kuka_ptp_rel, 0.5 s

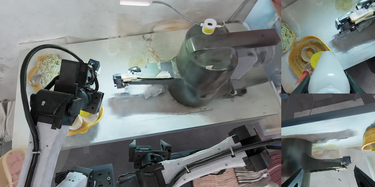R joints 99 77 60 -85 42 -66, 85 -33 165, 68 -5 -73, 15 99 8, 86. L joints -21 70 82 -75 -2 8, 252 133 257, 43 -12 -89, -45 -89 -10, 56. Camera -18 17 874, 38 -7 -92, -16 -99 1

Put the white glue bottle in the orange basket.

R: GRIP(85.8)
L: PTP_REL {A1 17.50, A2 -2.18, A3 -5.10, A4 8.33, A5 5.08, A6 5.98}
L: GRIP(16.1)
